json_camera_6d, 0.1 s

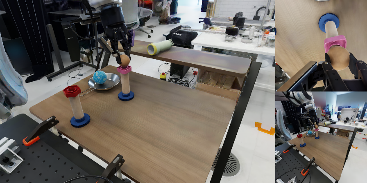R -49 -113 626, 25 93 28, 79 -36 50, 33. Camera 401, -4 -84 -55
{"arm": {"position": [-0.049, -0.113, 0.626], "rotation": [-0.568, -0.100, 0.817, 0.785, -0.363, 0.502], "gripper": 0.033}}

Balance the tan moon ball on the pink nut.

{"arm": {"position": [-0.049, -0.108, 0.627], "rotation": [-0.565, -0.101, 0.819, 0.787, -0.362, 0.499], "gripper": 0.000}}
